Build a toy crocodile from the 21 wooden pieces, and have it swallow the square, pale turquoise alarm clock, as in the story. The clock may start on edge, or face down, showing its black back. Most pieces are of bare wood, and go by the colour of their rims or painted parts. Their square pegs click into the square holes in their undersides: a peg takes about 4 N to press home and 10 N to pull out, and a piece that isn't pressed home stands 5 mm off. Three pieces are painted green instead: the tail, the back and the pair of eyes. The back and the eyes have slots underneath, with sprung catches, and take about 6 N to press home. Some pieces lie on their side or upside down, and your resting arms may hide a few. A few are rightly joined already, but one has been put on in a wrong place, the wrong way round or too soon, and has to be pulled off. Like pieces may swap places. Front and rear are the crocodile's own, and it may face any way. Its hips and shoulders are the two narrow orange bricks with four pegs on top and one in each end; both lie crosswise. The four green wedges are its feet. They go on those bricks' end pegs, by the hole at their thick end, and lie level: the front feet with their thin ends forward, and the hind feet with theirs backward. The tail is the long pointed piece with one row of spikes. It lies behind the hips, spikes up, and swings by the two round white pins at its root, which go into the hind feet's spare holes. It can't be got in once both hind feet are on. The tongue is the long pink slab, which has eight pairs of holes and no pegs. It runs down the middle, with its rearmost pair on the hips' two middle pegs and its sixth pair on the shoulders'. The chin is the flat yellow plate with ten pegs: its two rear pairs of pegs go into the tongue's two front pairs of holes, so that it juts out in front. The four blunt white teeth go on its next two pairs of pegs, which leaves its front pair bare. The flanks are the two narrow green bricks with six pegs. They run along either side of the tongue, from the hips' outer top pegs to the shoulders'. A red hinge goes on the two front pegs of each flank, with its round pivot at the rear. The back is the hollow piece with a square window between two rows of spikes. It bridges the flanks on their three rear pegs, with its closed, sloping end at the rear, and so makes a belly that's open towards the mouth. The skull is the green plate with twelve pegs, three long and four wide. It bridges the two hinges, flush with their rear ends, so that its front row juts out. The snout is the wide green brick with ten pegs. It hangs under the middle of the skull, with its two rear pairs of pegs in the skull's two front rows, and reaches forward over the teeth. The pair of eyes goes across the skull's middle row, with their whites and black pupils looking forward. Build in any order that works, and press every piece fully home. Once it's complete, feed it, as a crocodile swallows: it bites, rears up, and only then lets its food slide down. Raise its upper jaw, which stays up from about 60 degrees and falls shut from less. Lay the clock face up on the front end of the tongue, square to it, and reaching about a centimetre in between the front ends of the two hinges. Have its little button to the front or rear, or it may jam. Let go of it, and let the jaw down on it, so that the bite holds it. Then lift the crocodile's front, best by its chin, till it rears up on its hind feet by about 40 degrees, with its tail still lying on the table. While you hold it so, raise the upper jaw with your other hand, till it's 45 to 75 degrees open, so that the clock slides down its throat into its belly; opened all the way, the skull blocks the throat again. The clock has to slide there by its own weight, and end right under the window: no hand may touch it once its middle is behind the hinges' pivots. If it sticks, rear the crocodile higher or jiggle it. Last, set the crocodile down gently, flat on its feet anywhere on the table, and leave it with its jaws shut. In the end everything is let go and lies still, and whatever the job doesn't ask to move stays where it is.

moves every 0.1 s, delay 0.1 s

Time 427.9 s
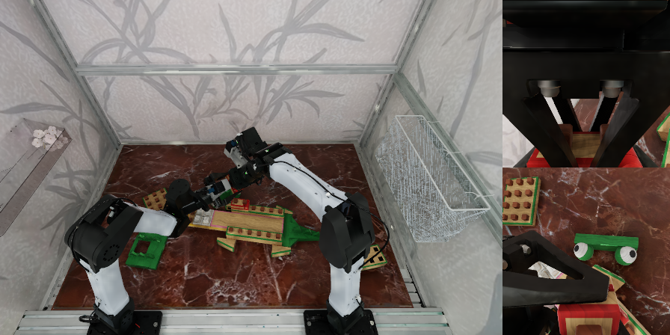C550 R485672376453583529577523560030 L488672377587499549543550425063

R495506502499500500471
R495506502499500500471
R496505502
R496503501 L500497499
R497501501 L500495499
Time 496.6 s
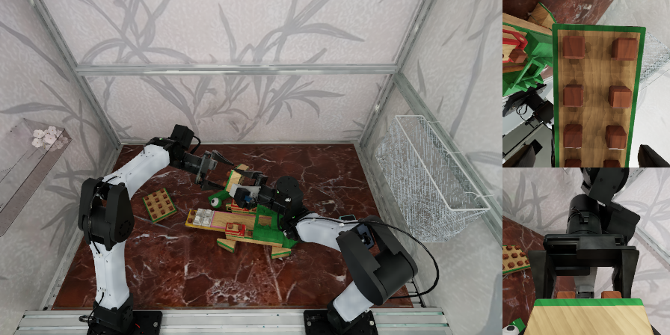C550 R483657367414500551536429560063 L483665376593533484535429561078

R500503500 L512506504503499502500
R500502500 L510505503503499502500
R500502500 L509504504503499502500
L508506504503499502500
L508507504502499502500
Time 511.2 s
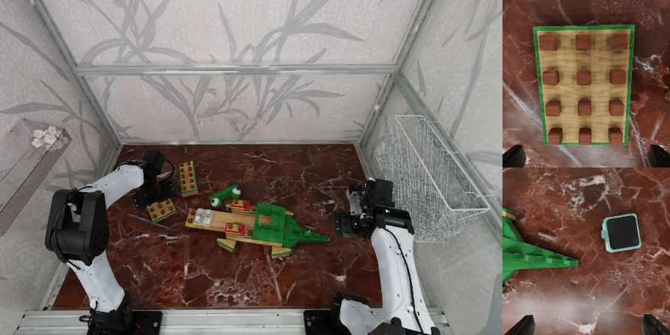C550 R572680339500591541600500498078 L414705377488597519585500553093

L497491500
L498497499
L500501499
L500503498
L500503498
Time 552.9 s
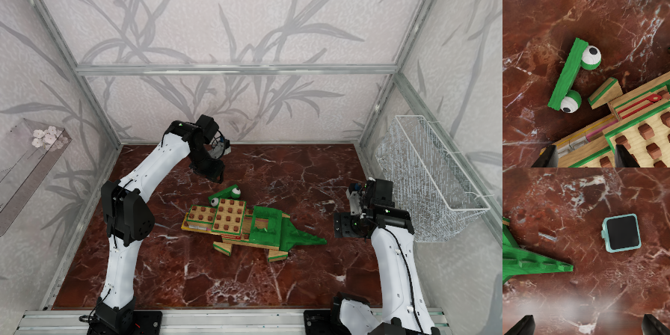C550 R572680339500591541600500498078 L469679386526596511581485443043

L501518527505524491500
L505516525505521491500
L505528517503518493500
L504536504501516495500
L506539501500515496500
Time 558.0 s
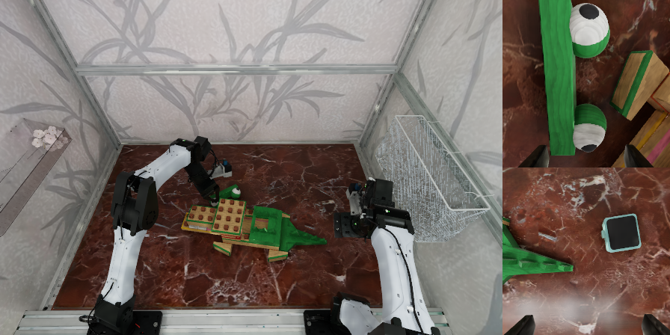C550 R572680339500591541600500498078 L464707384533594489549473417058

L498489503
L500497501
L500503500
L500504500
L500504500
L500503500
L500503500
L500503500
L500503500
L500503500
L500503500
L501507500
L501512500499500500500
L502520500499500499500
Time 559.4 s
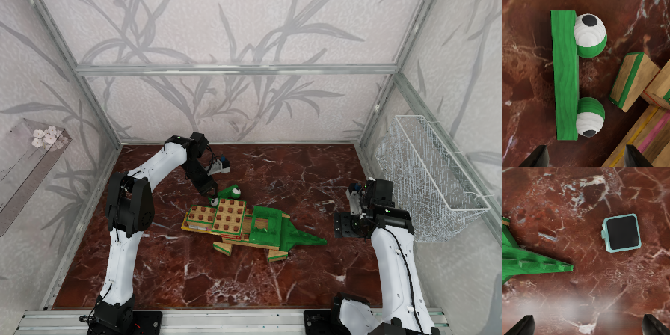C550 R572680339500591541600500498078 L463702385534594493550476417058

L503528498
L505533497
L507533499
L507530500
L508527499
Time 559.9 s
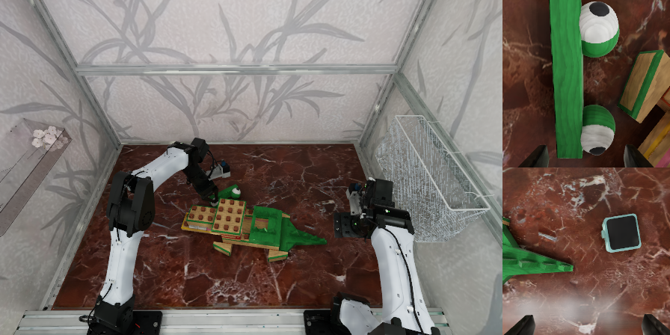C550 R572680339500591541600500498078 L463710385534594493550476417058

L508521498
L507517498
L506514497
L504514497
L504513497
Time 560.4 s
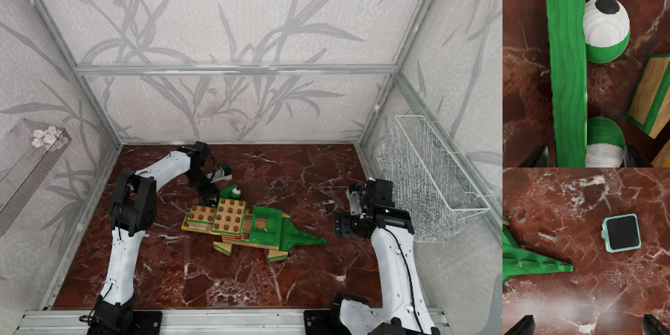C550 R572680339500591541600500498078 L464713386535594494549476416058

L504513497
L504513497
L504513497
L503511497498499499460
L501507498498499500460
L499499498499499500460
L499496497498499500460
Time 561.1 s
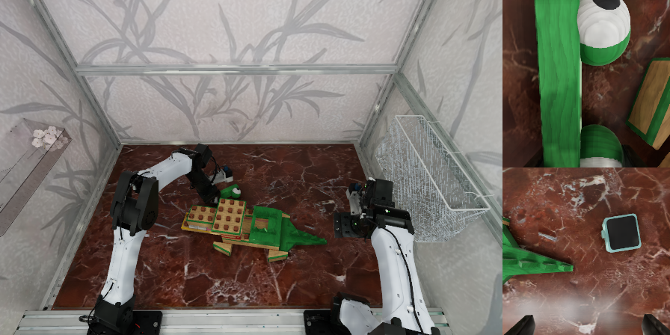C550 R572680339500591541600500498078 L465716385536593493549475417052

L498487496498499501460
L497477496
L488460493499493502490
L479444492500487502490
L470430490502481502490
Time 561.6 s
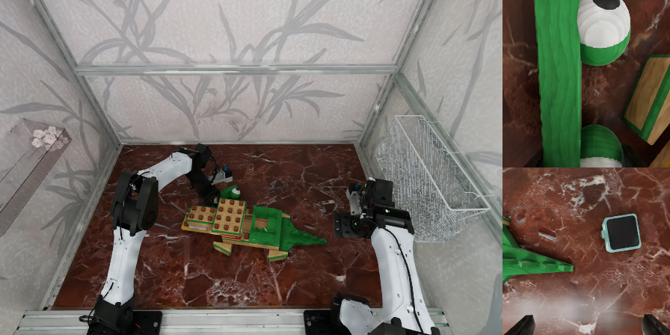C550 R572680339500591541600500498078 L465715383535593491552473419052

L475434493503485501490
L471432493504482501490
L470440490503479502490
L467443484502475503490
L463447480503473502490
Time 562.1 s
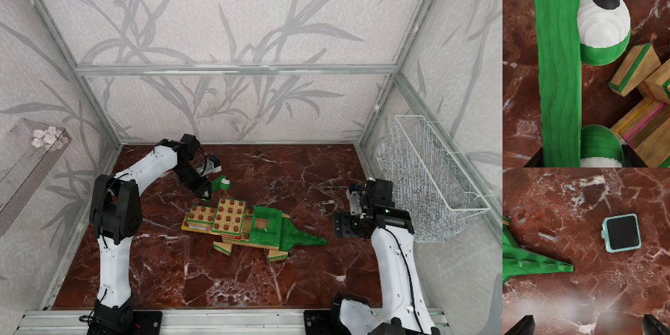C550 R572680339500591541600500498078 L457698380534594498568474432052

L461451480504473501490
L459462477505472501490
L459471478506472501490
L461478475506472501490
L462479476507473501490
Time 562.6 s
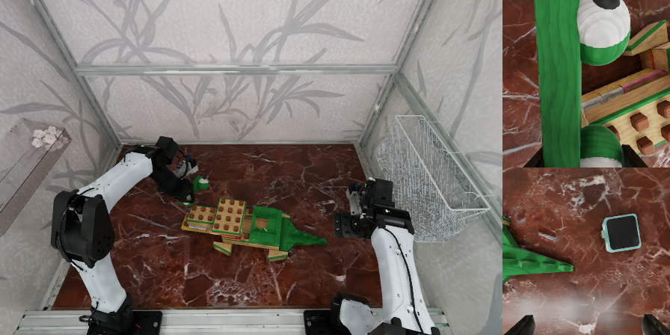C550 R572680339500591541600500498078 L443690369530595506587475458052

L473479488508480500490
L474481488508480500490
L473484486509478500490
L470494478508475500490
L469498478510473500490
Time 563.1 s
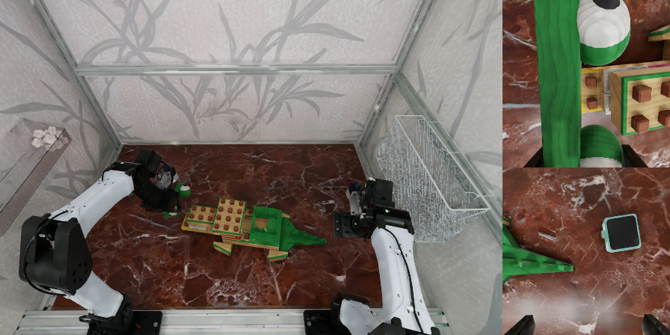C550 R572680339500591541600500498078 L433690359526596514596476483052

L473507485511474499490
L476514490511475499490
L481511498511479499490
L484509500510482500490
L486505502510485500490
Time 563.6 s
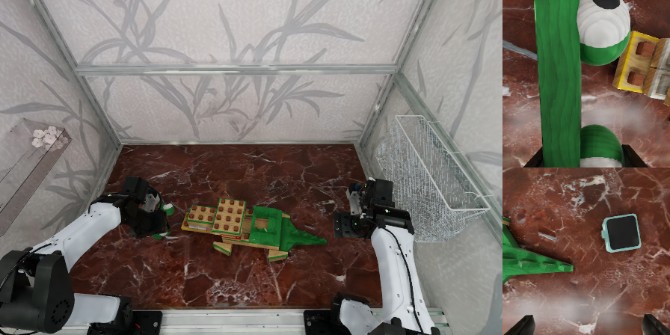C550 R572680339500591541600500498078 L425700347522595520597476509052

L487505500509487500490
L487503500508489500490
L489500502507491501490
L490495506508493501490
L492494508508495501490
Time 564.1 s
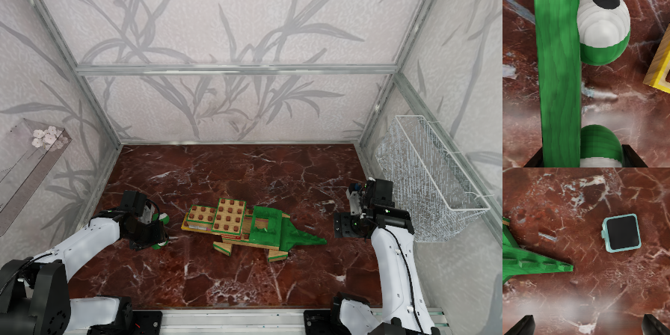C550 R572680339500591541600500498078 L422708342520595523594475522052

L493495509508496502490
L493496510508497502490
L493496510507497502490
L494496510507498502490
L494498509506498502490
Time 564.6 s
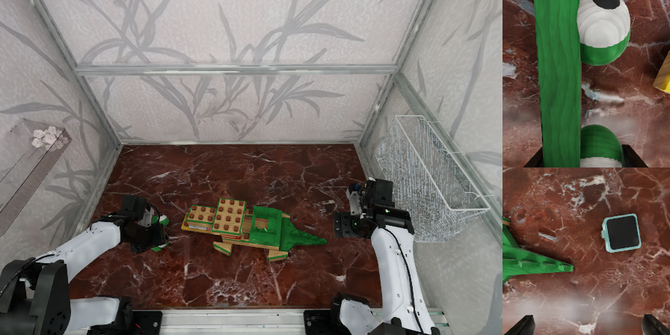C550 R572680339500591541600500498078 L422711342520595526593474524052

L494498508506498502490
L494496508505498502490
L494493508505498502490
L494491509505498502490
L494491508505498502490
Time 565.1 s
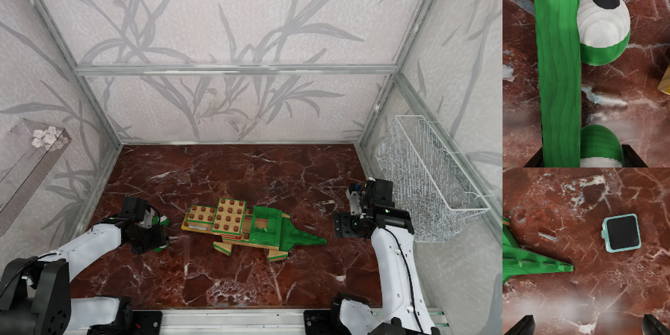C550 R572680339500591541600500498078 L422713342520594527593474525052

L494491508505498502490
L495492507505499502490
L496492507504499501490
L498493505504500501490
L499495504
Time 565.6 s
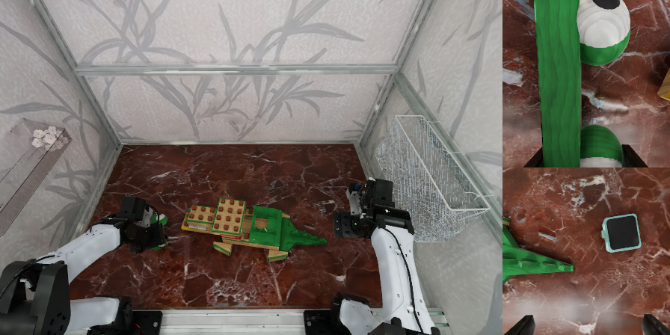C550 R572680339500591541600500498078 L420712343518594529593474525052

L500496503
L501498502
L501499502
L501499502
L501499502
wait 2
L500502501
L500504500
L500509499
L500514497
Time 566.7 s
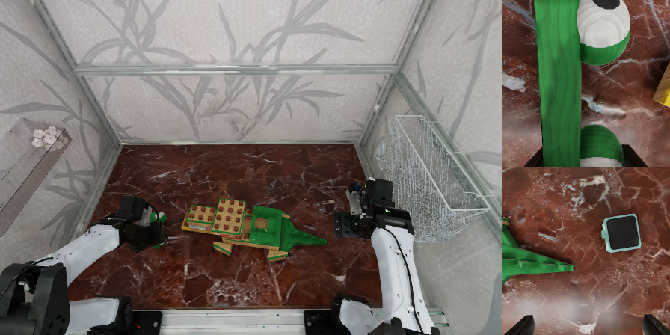C550 R572680339500591541600500498078 L420711344517593532593474525052

L500517495
L499520491496501500490
L499518490496501500490
L500515491496501500490
L499513491497500500490
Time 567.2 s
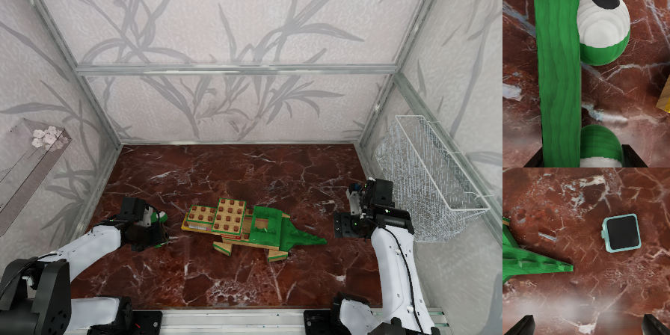C550 R572680339500591541600500498078 L420713345517592534593474524052

L499512491496500500490
L499512490496500500520
L499511490496500500520
L499511490496500500518
L499511489495500500500
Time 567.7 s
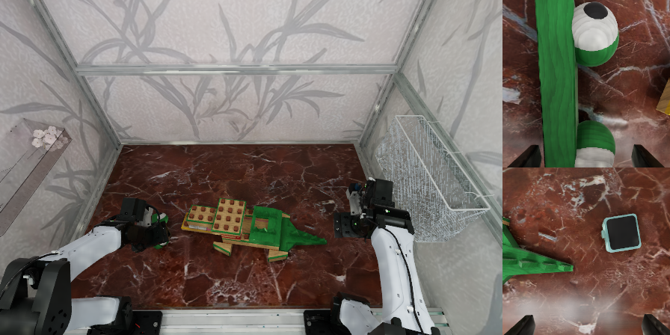C550 R572680339500591541600500498078 L420713346518592535593473524070

L499508491496500500500
L499504495
L499500494498500500500
L499496492497500500500
L498489488496500500500
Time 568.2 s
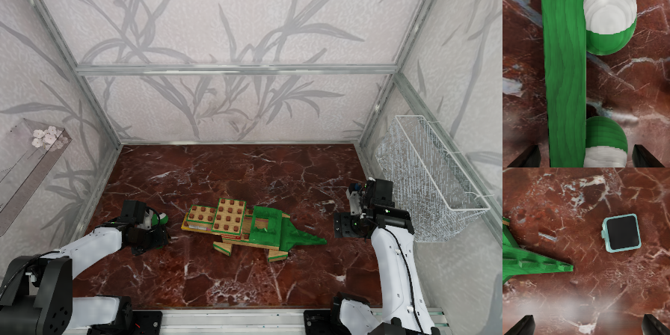C550 R572680339500591541600500498078 L420716344517593532593474525070

L497482485496500500500
L495471490495501499500
L495463496493503499500
L494467511487505497500
L494475519481507496500
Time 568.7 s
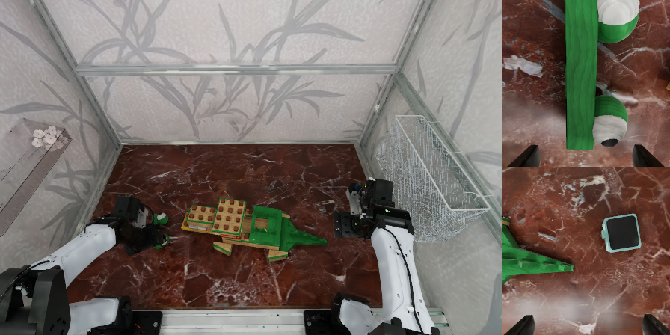C550 R572680339500591541600500498078 L417708342517595527593476527070

L494486521475508495494
L496489518473508493494
L498488517478508493500
L499488515483506493500
L500489510486505494500
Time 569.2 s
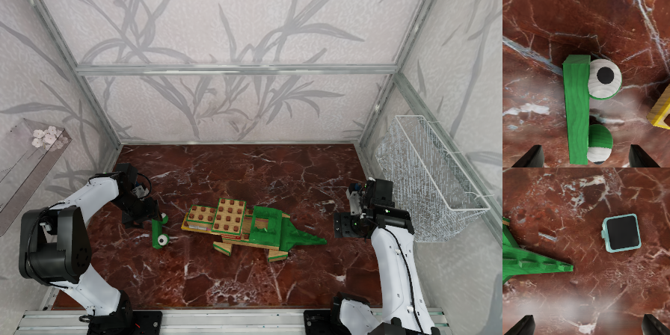C550 R572680339500591541600500498078 L413704357521598503594479526065

L500490506488504494500
L501492501490503495500
L502496499491502495500
L504498498491502495500
L504499501491501495500
